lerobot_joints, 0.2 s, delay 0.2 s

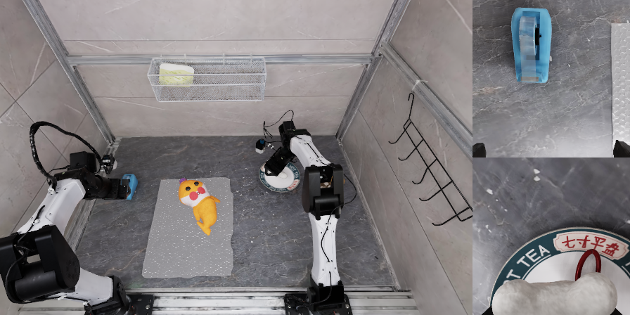R joints 6 135 117 -60 -16 -47, 501 -207 68, 17 30 -94, 82 -57 -4, 66. L joints 16 85 64 -45 7 14, 342 382 140, 42 0 -91, 1 -100 1, 92. Camera -125 -56 881, 65 0 -76, 0 -100 0
{"right_j1.pos": 6.2, "right_j2.pos": 134.6, "right_j3.pos": 116.6, "right_j4.pos": -60.2, "right_j5.pos": -16.1, "right_j6.pos": -47.2, "right_grip.pos": 70, "left_j1.pos": 16.1, "left_j2.pos": 85.0, "left_j3.pos": 63.8, "left_j4.pos": -44.7, "left_j5.pos": 6.6, "left_j6.pos": 13.9, "left_grip.pos": 98}

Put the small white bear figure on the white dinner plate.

{"right_j1.pos": 2.3, "right_j2.pos": 136.9, "right_j3.pos": 113.2, "right_j4.pos": -55.1, "right_j5.pos": -18.3, "right_j6.pos": -54.1, "right_grip.pos": 28, "left_j1.pos": 16.1, "left_j2.pos": 85.0, "left_j3.pos": 63.8, "left_j4.pos": -44.7, "left_j5.pos": 6.6, "left_j6.pos": 13.9, "left_grip.pos": 99}
